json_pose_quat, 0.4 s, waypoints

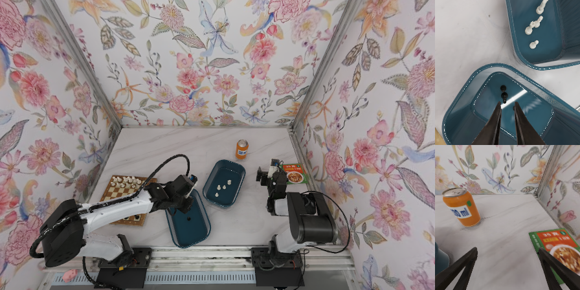R 369 -328 89, 94 -10 -34, -9 -99 3, 95. L 205 63 81, 31 -28 -91, -54 -84 7, 22. Camera -120 -60 882, 63 -1 -77, 0 -100 1
{"right": {"position": [0.369, -0.328, 0.089], "rotation": [0.041, 0.818, -0.029, 0.573], "gripper": 0.095}, "left": {"position": [0.205, 0.063, 0.081], "rotation": [0.094, 0.939, -0.271, 0.192], "gripper": 0.022}}

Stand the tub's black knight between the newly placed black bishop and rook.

{"right": {"position": [0.369, -0.328, 0.090]}, "left": {"position": [0.200, 0.071, 0.030], "rotation": [0.039, 0.951, -0.277, 0.134], "gripper": 0.023}}
